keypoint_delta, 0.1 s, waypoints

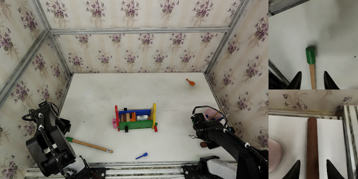R 462 812 305, 71 70 7, 11 -1 -99, 47. L -387 795 335, 0 100 2, 28 -2 96, 40. Camera 875, 0 77 64, 100 0 0

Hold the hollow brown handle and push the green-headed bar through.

R499500500500500506501500497 L497509500491501493497499501
